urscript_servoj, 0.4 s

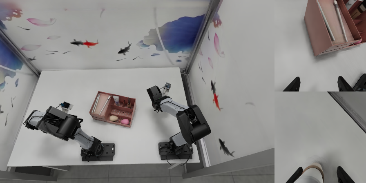R joints 26 83 38 -18 37 47, 313 -191 71, 59 -37 -71, -52 -86 2, 56. L joints 69 96 57 -85 40 104, 161 347 113, 46 -61 -64, -50 -78 38, 60. Camera -191 -20 990, 52 1 -85, -2 -100 -2
servoj([0.4475, 1.4410, 0.6636, -0.3169, 0.6424, 0.8197]) # right
rq_move(105) # right
servoj([1.2109, 1.6697, 1.0031, -1.4756, 0.7052, 1.8223]) # left
rq_move(93) # left

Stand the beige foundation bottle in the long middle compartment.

servoj([0.4467, 1.4622, 0.6671, -0.2878, 0.6045, 0.7968]) # right
rq_move(138) # right
